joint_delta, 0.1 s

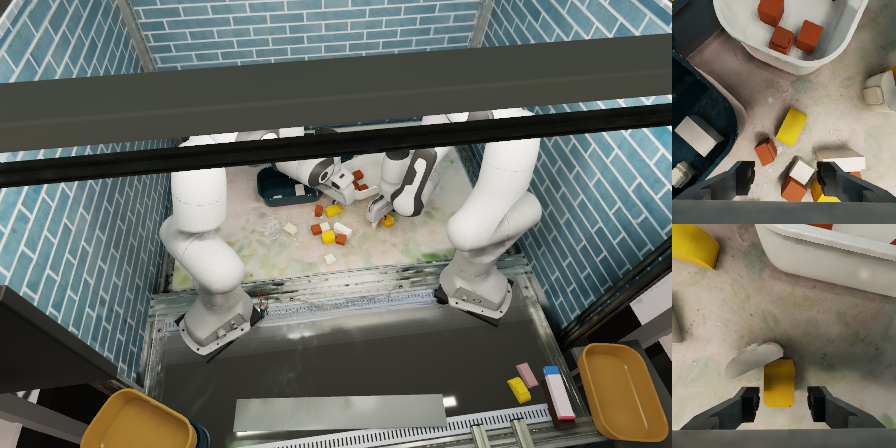R joints -36 12 11 -164 -23 174 61, 278 -182 55, -1 -1 -100, 56 -83 0, 42. L joints 3 16 5 -140 -4 155 48, 337 25 101, -2 1 -100, -71 -70 1, 55. Camera -571 113 1191, 59 -8 -81, -13 -99 0

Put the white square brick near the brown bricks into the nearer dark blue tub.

R529507472494485526524502 L445423471359549576492501
